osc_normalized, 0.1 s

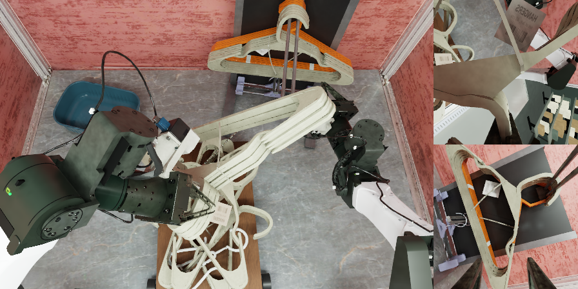R 476 -243 249, 96 28 -4, 14 -33 93, 51. L 155 20 414, 2 -76 -65, -24 -64 73, 7. Camera 10 7 913, 45 -1 -89, -1 -100 1

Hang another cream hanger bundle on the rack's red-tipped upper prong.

[-0.050, 0.002, 0.057, 0.092, 0.063, 0.039, -0.09, 0.009, -0.029, 0.044, -0.043, 0.069, 0.018, 1.00]
